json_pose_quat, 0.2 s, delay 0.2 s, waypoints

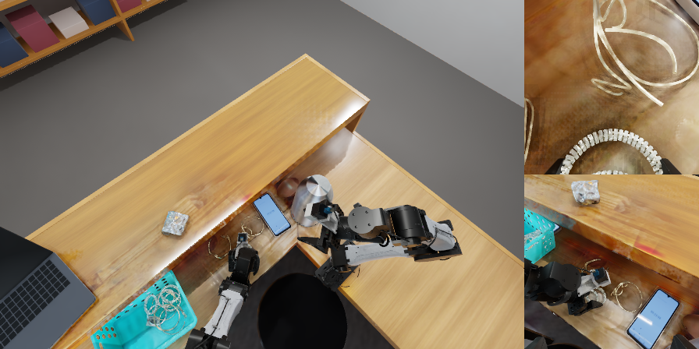R 146 -204 386, 72 47 -52, 54 -84 -1, 79. L 272 -69 22, 50 -44 -74, -67 -74 -1, 60. Camera 68 21 1092, 34 -30 -89, -67 -75 0
{"right": {"position": [0.146, -0.204, 0.386], "rotation": [0.141, -0.836, -0.244, -0.471], "gripper": 0.079}, "left": {"position": [0.272, -0.069, 0.022], "rotation": [0.122, 0.871, -0.336, 0.336], "gripper": 0.060}}

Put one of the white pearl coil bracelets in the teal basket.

{"right": {"position": [0.147, -0.203, 0.385], "rotation": [0.141, -0.837, -0.245, -0.469]}, "left": {"position": [0.271, -0.069, 0.066], "rotation": [0.123, 0.871, -0.336, 0.336], "gripper": 0.055}}
